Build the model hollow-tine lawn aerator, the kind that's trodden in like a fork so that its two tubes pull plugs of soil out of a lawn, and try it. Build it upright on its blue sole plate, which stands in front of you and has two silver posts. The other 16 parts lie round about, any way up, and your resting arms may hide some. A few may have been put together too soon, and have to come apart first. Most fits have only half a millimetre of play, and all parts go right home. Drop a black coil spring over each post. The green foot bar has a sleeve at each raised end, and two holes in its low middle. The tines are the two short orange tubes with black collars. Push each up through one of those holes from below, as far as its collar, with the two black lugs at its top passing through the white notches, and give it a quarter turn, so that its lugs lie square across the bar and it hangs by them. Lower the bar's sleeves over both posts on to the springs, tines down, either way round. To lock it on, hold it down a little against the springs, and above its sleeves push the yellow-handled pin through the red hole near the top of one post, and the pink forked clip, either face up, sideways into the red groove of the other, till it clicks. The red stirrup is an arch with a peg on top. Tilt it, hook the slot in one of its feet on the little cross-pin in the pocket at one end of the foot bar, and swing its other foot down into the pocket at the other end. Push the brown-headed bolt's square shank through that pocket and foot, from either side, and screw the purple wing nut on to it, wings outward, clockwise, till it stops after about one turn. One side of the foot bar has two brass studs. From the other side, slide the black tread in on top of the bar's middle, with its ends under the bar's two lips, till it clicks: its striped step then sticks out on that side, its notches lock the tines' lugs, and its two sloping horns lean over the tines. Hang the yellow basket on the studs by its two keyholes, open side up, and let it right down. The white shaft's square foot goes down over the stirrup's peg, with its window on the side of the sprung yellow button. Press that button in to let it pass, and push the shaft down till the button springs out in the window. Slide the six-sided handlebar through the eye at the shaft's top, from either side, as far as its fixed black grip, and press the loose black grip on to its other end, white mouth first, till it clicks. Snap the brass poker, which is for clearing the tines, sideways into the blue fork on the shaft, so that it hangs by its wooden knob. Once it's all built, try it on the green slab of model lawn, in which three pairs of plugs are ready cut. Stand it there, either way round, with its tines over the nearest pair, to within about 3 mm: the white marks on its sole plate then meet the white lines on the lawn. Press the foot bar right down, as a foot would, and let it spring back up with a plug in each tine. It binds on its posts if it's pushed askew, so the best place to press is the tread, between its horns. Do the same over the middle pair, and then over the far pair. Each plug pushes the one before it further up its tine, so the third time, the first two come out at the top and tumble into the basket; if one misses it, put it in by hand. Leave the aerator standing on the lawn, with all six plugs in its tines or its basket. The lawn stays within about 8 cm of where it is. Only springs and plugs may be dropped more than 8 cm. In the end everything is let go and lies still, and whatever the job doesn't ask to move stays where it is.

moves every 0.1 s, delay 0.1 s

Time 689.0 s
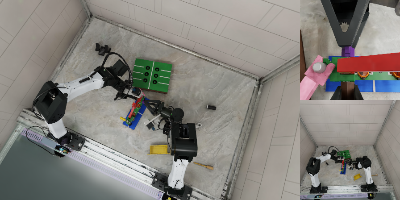C575 R497734309412503548497599489032 L486735314563570467453500411015

R500500500456501524500
R500500501446501529500
R501500501439502533500
R502499501435502534500
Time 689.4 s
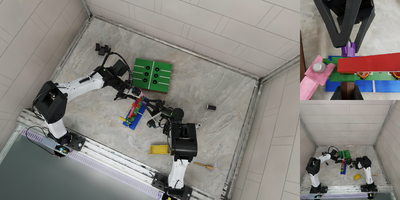C575 R497734308412503547478586453033 L486735314563570467453500412015

R502499502434502535500
R502499502433502536500
R501499502437502534500
R501499503441503532500
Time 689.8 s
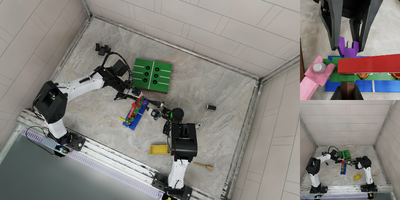C575 R497734308411503546457534416033 L486735314563570466454499411015

R501499503451502526500
R501499503460502521500
R502499503473502515500
R502499503482502510500
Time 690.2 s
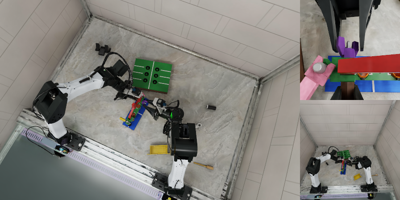C575 R496734308411503546454481413032 L486735314563570466454499411015

R502499503490502506500
R502499503495501503500
R502499503498501502500
R501499503
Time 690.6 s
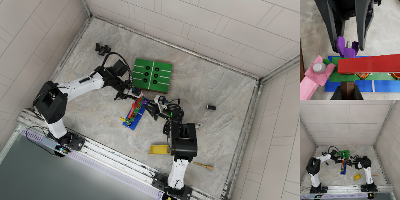C575 R496734308411503546455468416032 L486735314563570466454499411015

R502499503
R502499503
R501499503
R501499503
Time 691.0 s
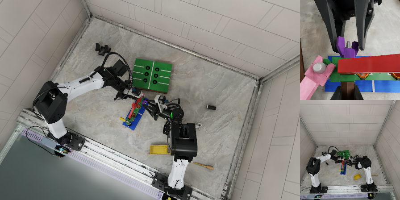C575 R496734308411503546455466417032 L486735314563570466454499411015

R501500502
hold
R501502500
R501503500
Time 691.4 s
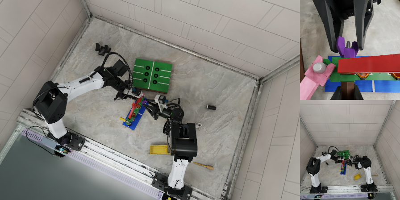C575 R497733308411502546455468416032 L486735314563570466454499411015

R501503500
R500503500
R500503500499500500517 L500500501501500500514
R500502500499500500517 L500500501501500500513
R500501500500500500510 L500500501501500500512
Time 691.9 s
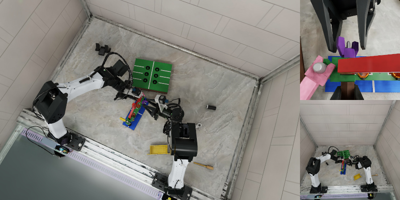C575 R497733308412502547455468417043 L486735314563570467453500412021

L498501499
L497501498
L497501497498500502500
L497501497
L498501497
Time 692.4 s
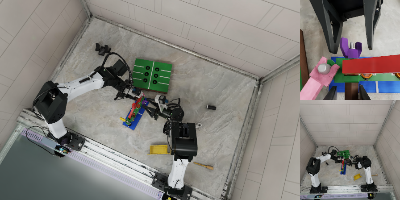C575 R497733308412502547455468417048 L487735315564570468453501412027

L498500498
hold
hold
hold
